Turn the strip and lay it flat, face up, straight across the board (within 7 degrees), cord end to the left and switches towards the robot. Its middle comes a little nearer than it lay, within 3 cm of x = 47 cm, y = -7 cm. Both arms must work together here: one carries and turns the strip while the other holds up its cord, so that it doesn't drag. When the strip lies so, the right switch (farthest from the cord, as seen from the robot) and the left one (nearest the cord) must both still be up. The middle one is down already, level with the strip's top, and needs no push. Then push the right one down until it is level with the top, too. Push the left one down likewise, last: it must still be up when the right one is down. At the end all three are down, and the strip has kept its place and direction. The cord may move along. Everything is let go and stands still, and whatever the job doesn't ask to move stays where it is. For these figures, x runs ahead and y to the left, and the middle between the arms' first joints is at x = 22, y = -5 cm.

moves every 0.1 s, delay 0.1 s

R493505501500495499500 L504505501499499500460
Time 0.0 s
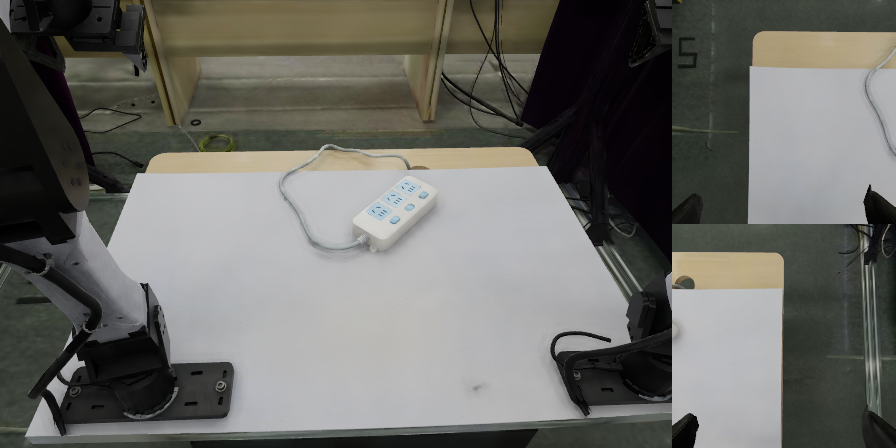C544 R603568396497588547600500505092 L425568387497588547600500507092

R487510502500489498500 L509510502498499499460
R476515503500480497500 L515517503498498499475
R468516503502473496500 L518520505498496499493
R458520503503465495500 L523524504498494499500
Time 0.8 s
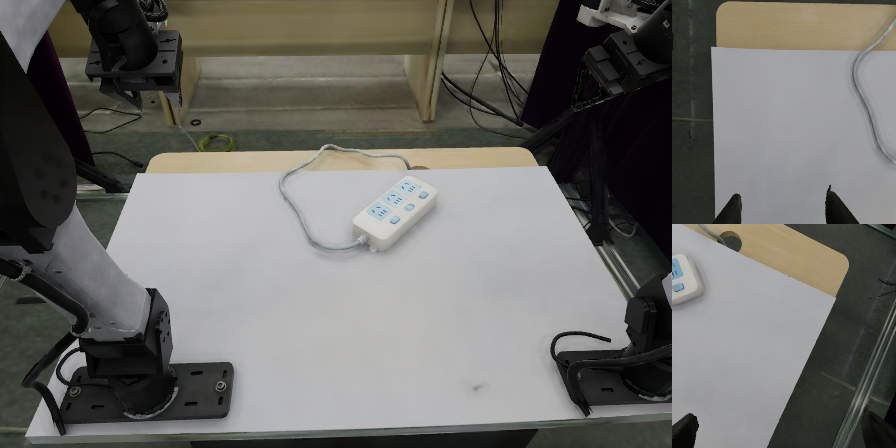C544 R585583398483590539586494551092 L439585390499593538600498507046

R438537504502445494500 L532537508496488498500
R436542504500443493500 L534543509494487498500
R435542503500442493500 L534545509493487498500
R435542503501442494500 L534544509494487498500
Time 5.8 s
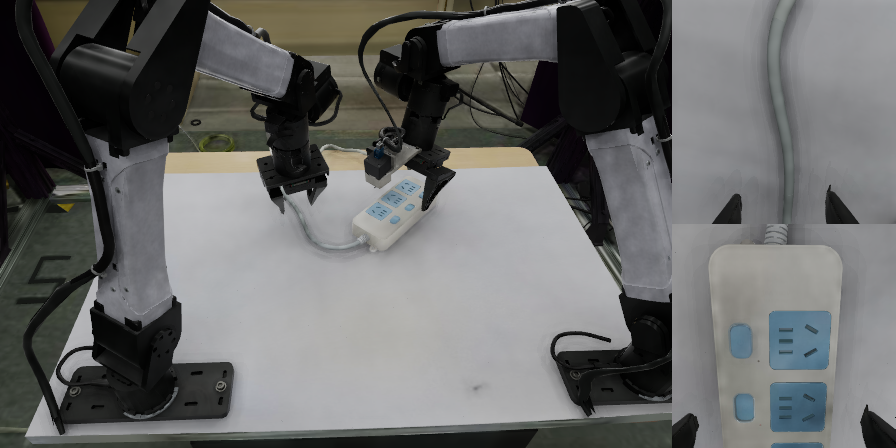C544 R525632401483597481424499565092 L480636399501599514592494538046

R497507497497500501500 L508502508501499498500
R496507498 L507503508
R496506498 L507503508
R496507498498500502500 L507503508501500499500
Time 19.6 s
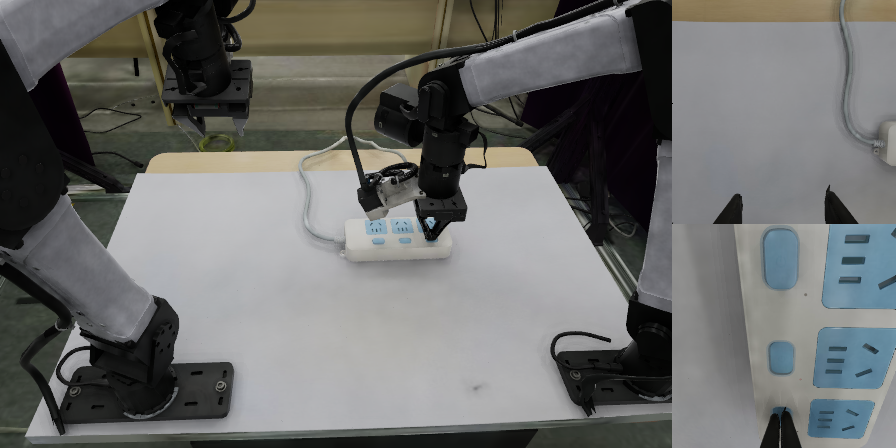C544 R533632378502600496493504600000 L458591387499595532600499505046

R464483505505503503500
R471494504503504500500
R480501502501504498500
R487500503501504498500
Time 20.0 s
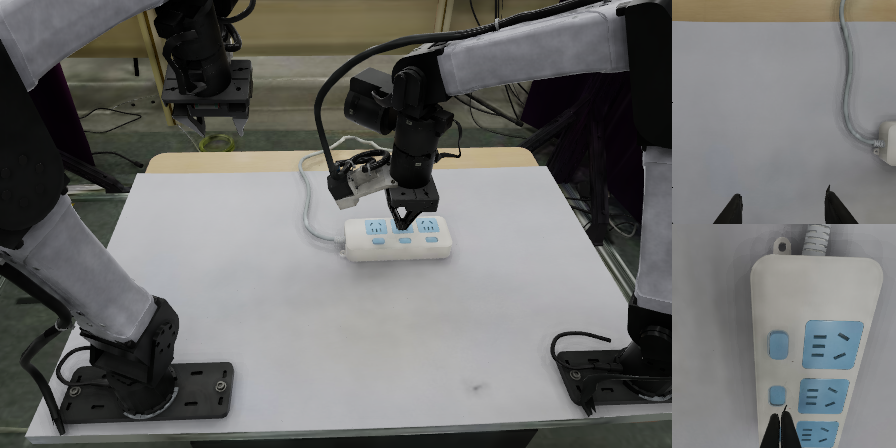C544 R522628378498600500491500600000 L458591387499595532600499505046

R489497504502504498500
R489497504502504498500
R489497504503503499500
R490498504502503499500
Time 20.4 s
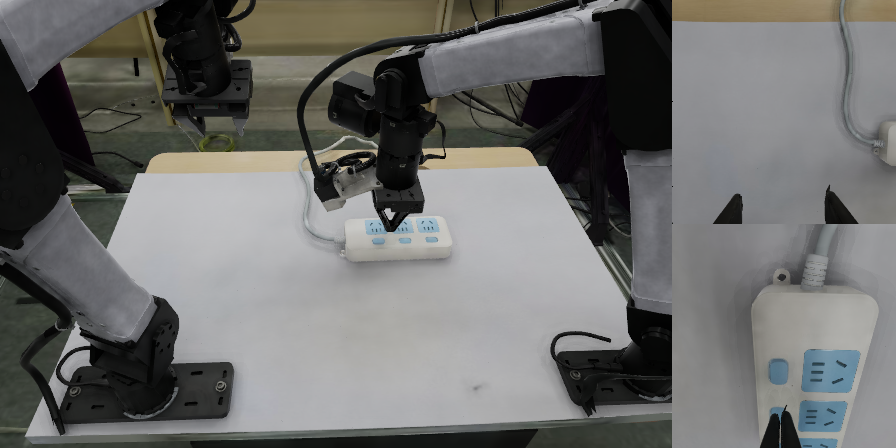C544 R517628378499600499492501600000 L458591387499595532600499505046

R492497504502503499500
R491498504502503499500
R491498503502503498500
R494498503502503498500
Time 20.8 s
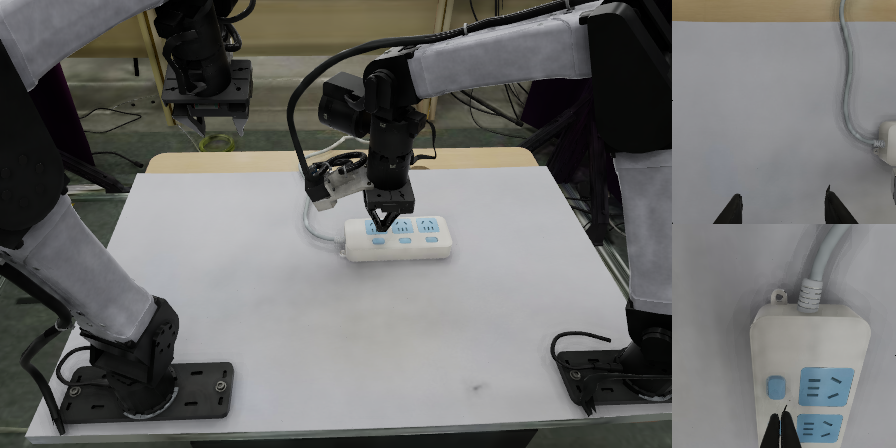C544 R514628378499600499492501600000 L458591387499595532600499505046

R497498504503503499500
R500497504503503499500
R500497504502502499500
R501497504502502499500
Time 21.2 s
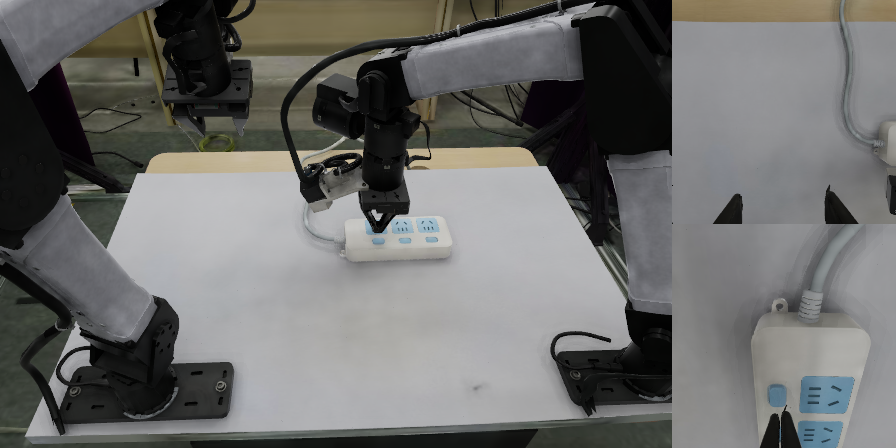C544 R513629378499600499493501600000 L458591387499595532600499505046

R500497504502502499500
R500497504503502499500
R500497504503502499500
R500497504502502499500
R501497504502502499500
R500497504502502499500
R500497504502502499500
R500497504502502499500
R500497504502502499500
R500497504503502499500
R500498504502502499500
R501499502
R500499502
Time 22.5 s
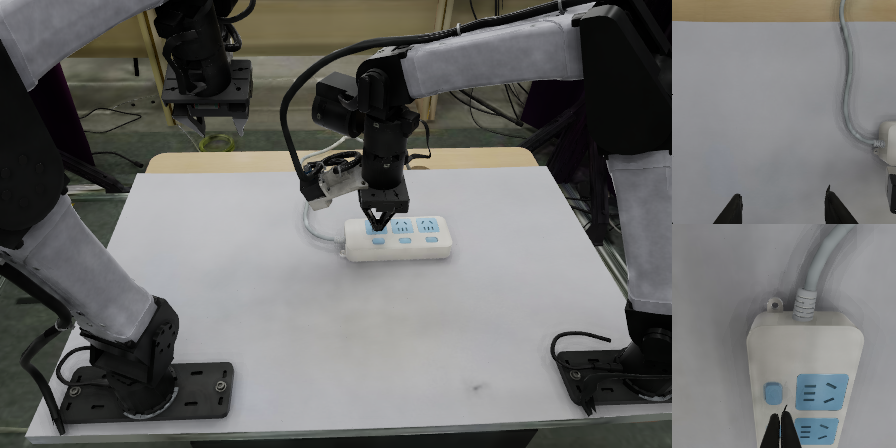C544 R513628378500600500493500600000 L458591387499595532600499505046

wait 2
R502502501500501498500
R503505500500501497500
R503505500
R502506500500501498500
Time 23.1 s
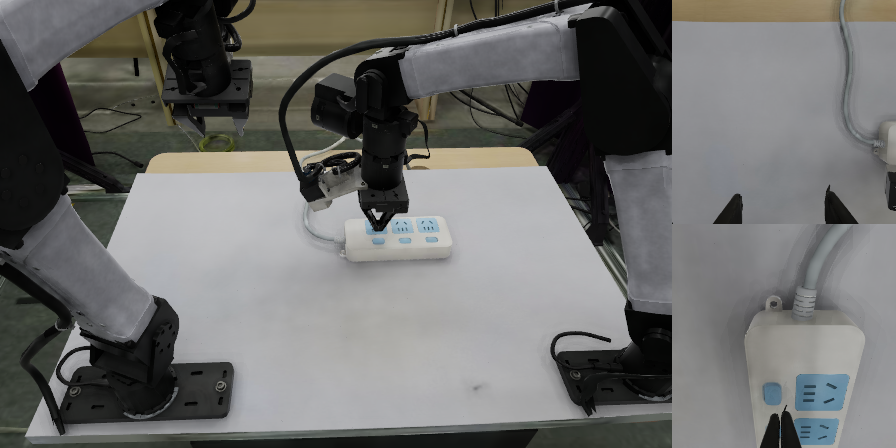C544 R513629378501600500494500600000 L458591387499595532600499505046

R502507499499501497500
R502508499
R502509500
R501507500
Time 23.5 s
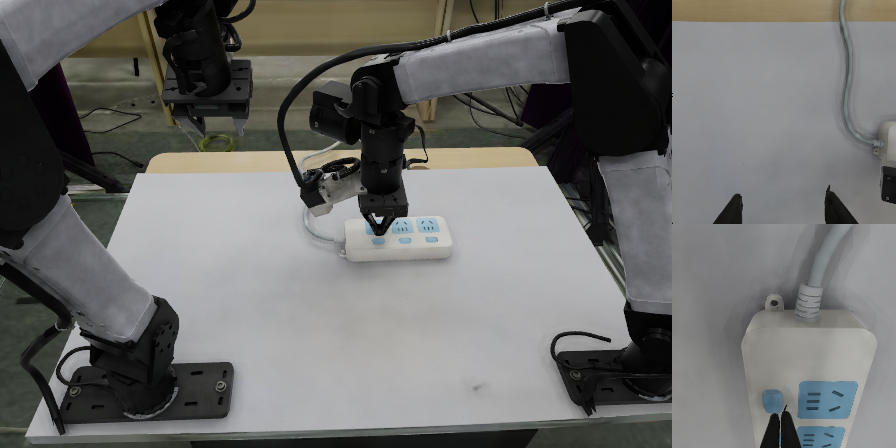C544 R514631378504600499494501600000 L458591387499595532600499505046

R501507500500500498500
R502509499
R503511499499500497500
R502509499
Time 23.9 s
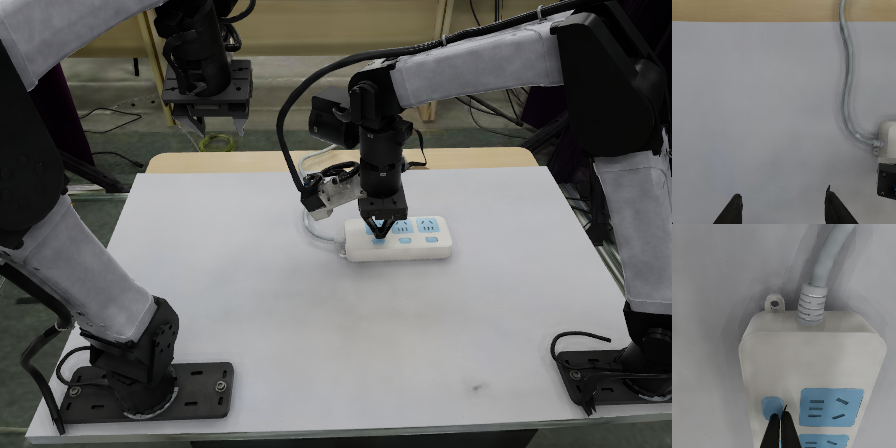C544 R514633378505600498494502600000 L458591387499595532600499505046

R502510499499501498500
R503513498498501497500
R503513498498501497500
R503515498498500496500
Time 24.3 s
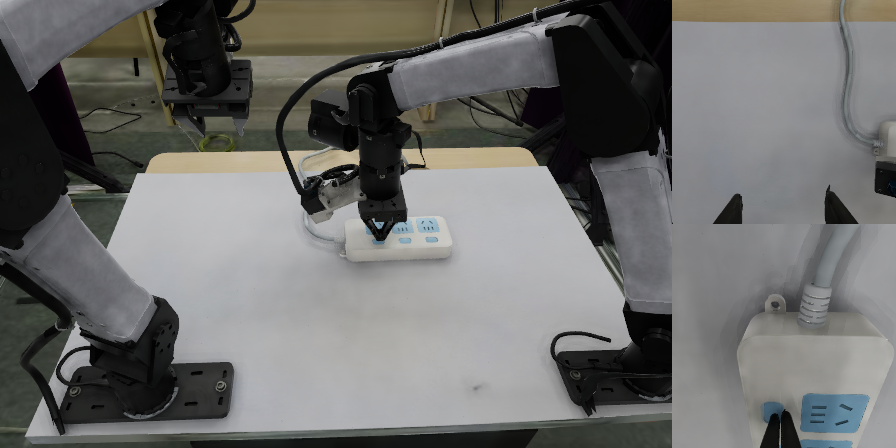C544 R515634378506600498494503600000 L458591387499595532600499505046

R500500500500500500500
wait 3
R500491500501500501500
R500481500502500503500
R506463500503500504500
R513445500504500506500
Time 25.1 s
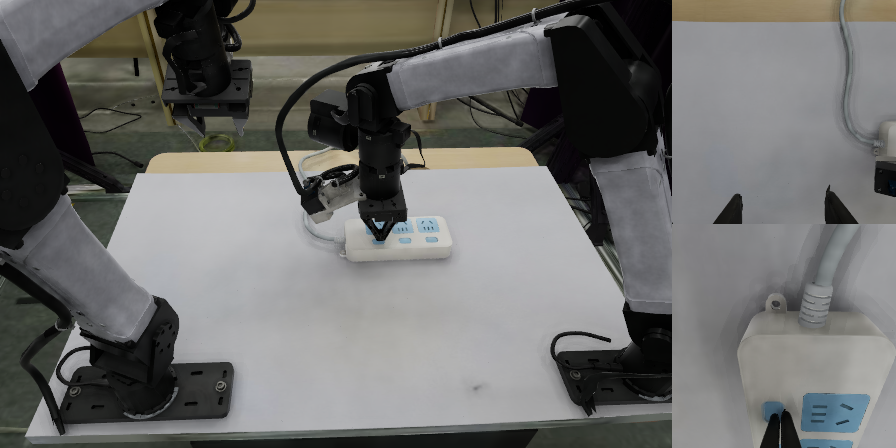C544 R515633378508600497494504600000 L458591387499595532600499505046

R526435502506500508500
R536434504506500509500
R544449504504500506540
R543469501501499502540
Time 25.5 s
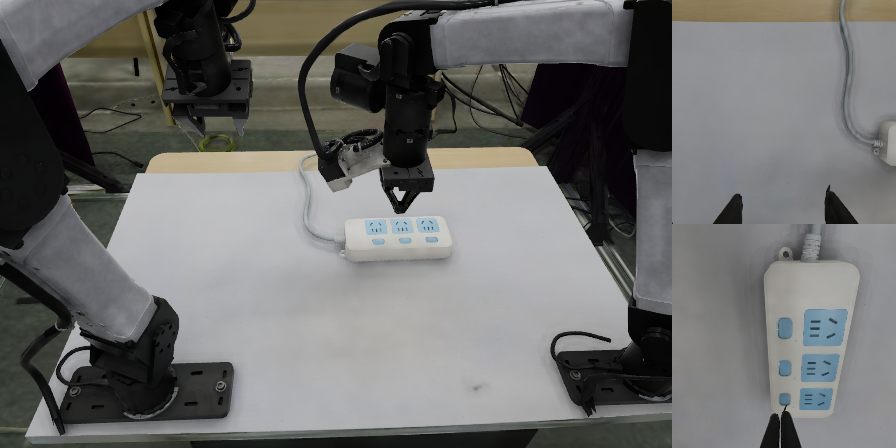C544 R522615377502600501495500600008 L458591387499595532600499505046

R536483498500498500540
R530487497500498499540
R526487497500498500540
R523488498501498501524
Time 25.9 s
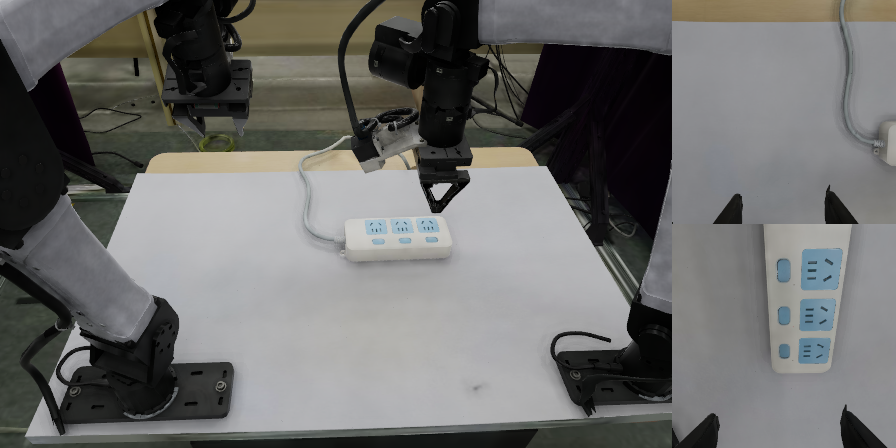C544 R532610377502600500495500600075 L458591387499595532600499505046

R521491498501499501509
R520492498
R519493498
R518494498
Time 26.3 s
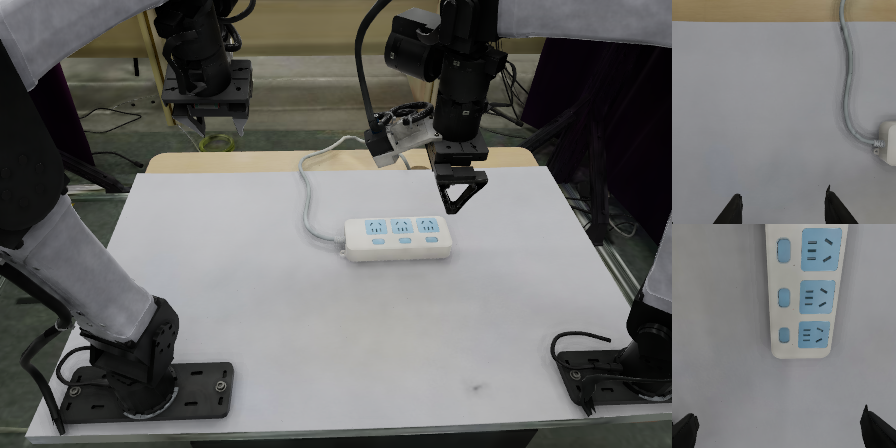C544 R536608378501600501495499600091 L458591387499595532600499505046

R518494497
R518494497
R515494497
R512495497
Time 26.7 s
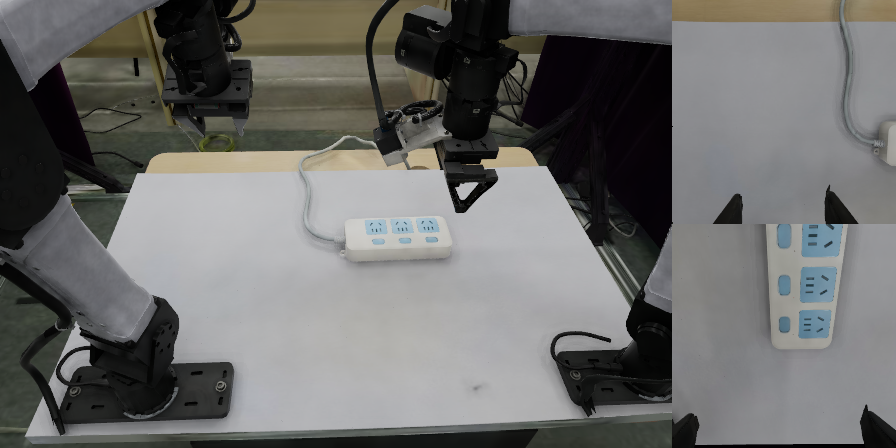C544 R538607378501600501495499600091 L458591387499595532600499505046

R510496497
R510496497
R510496497
R510496497
R510496497
R510496497
R510496497
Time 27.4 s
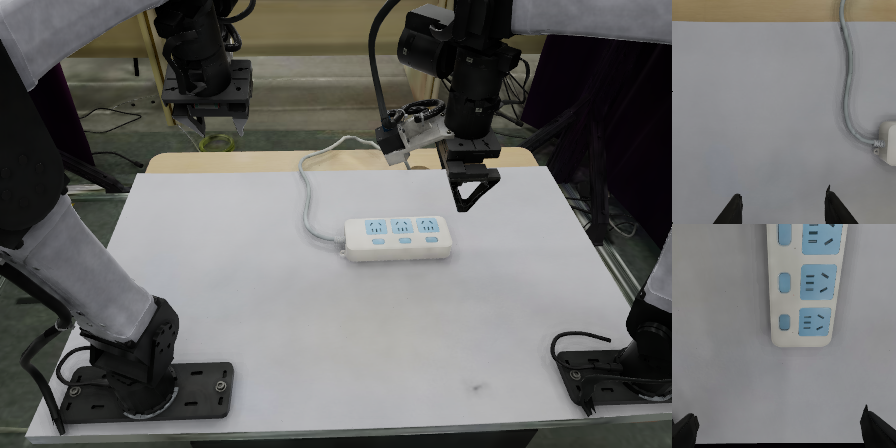C544 R539607378501600501494499600091 L458591387499595532600499505046

R507496498
R504498499
hold
hold
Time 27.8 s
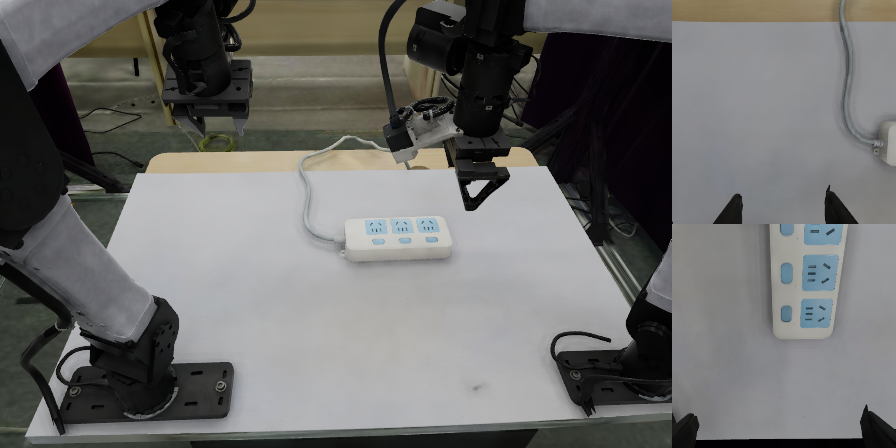C544 R541606377500600502494498600091 L458591387499595532600499505046

hold
hold
hold
hold
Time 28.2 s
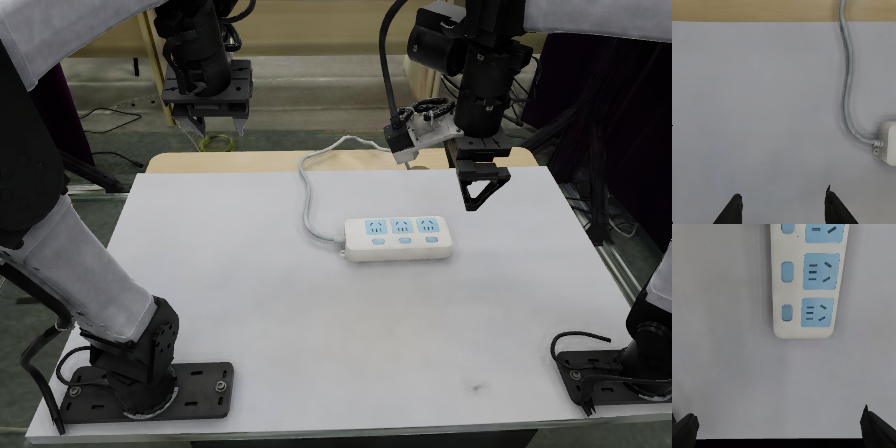C544 R541606377501600502494499600091 L458591387499595532600499505046

hold
hold
hold
hold
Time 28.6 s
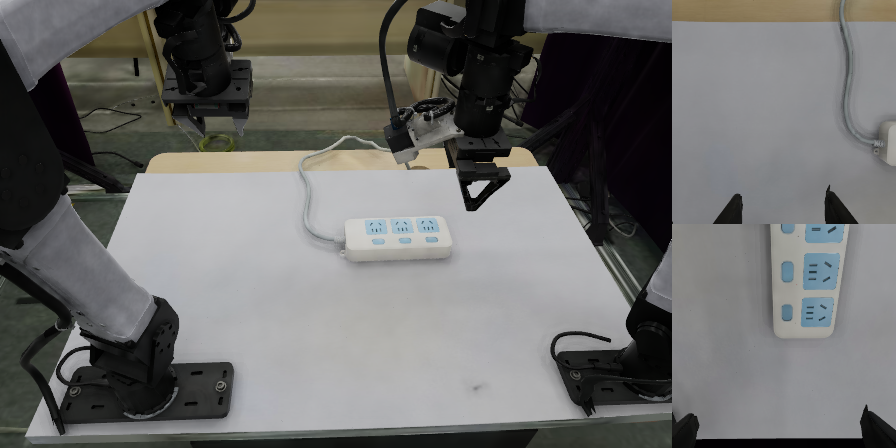C544 R541606377501600501494499600091 L458591387499595532600499505046

hold
hold
hold
hold
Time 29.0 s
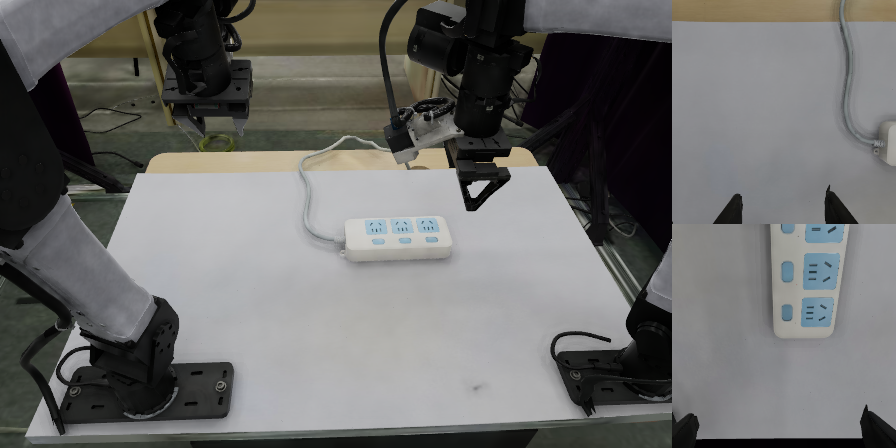C544 R541606377501600501494499600091 L458591387499595532600499505046

done
